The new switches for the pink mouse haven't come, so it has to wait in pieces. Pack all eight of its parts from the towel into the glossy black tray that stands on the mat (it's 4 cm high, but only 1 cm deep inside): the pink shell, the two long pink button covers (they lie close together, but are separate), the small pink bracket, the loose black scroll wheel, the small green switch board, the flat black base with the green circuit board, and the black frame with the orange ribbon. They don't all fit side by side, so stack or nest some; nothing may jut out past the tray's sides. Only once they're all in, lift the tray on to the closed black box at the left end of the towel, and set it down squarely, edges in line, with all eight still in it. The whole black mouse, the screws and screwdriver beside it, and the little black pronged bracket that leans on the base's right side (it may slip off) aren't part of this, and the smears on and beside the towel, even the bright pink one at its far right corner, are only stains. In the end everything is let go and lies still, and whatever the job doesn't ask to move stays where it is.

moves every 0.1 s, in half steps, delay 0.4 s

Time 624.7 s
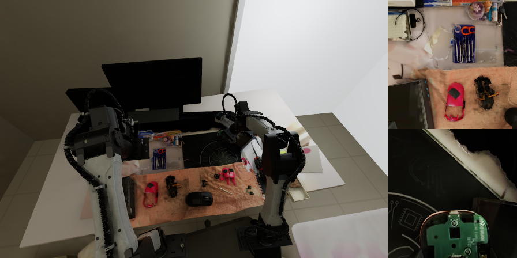C552 R538686390461586533564500577054 L444630326494589545599501510094

R514530522496508500490
R512524521
R512522521
R512522521
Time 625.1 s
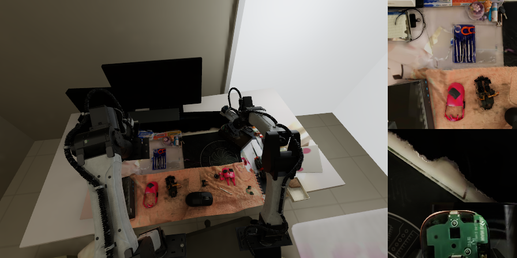C552 R543687396466587536573500568054 L444630326494589545599501510094

R510522519
R509516513
R505506509
R499496506
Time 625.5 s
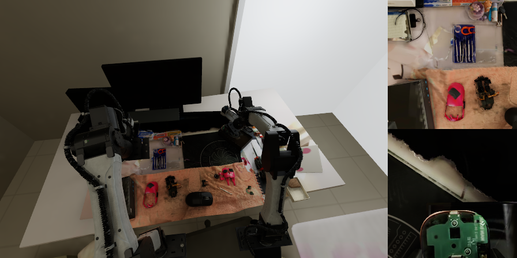C552 R544688397466587536574501567054 L444630326494589545599501510094

R499494506
R498496504
R498496504
R498496504
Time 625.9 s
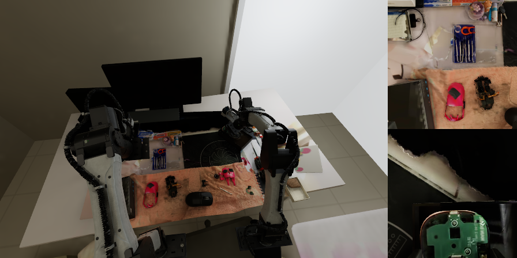C552 R545690398467588535575501566054 L444630326494589545599501510094

R498496504
hold
hold
hold
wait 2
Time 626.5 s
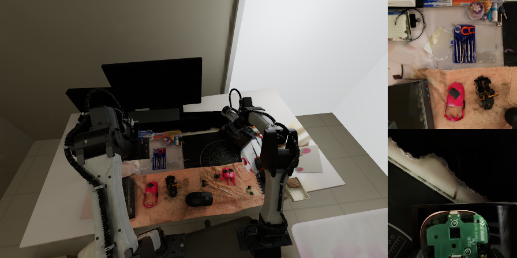C552 R545690398467587536575501566054 L444630326494589545599501510094

R502512498502502500490
R502524498
R502532496
R503538488
R503534486
R504530484494502499490
R504528484492502499490
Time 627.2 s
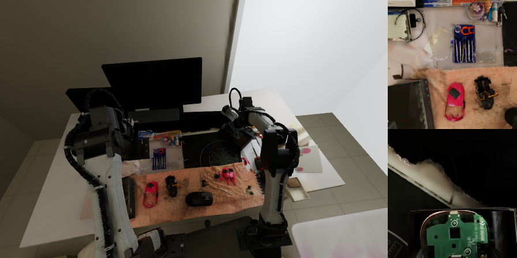C552 R545690400467586539575499566054 L444630326494589545599501510094

R504530482492502499490
R504528482492502497490
R504528482492502497490
R504524484492502499514
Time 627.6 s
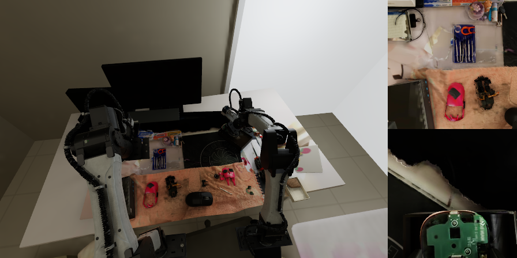C552 R545691401467585540575498566054 L444630326494589545599501510094

R501516490496500500506
R501512492
R501508494
hold
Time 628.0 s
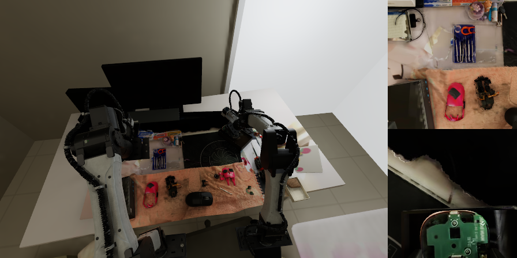C552 R545693399468586539576499565056 L444630326494589545599501510094

hold
hold
R500476500
R500450500
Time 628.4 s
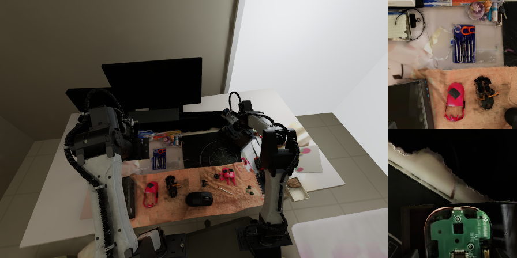C552 R545694398468587538576500565060 L444630326494589545599501510094

R498414496
R499376494
R496376463502506500500
R492388427502512500500
R490412390500520500500
R485434378502524500500
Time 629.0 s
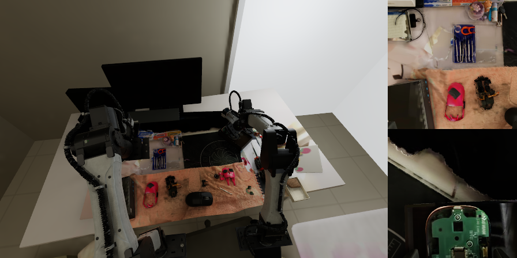C552 R545690399468587537576501565060 L444630326494589545599501510094

R479454379504526500500
R482466389508530501500
R485474396512534501489
R487478398516536502489
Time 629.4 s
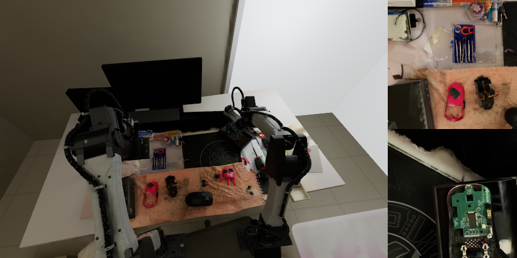C552 R545681385471589536580502559060 L444630326494589545599501510094

R485486394518538502484
R486492392518540502489
R486498390516542502484
R490504390516544502490
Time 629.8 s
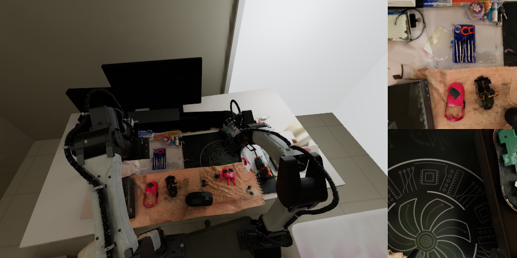C552 R542683362477590537587502549050 L444630326494589545599501510094

R492512390516546502485
R496518391514548503490
R502526430514546503494
R510532463514542503500
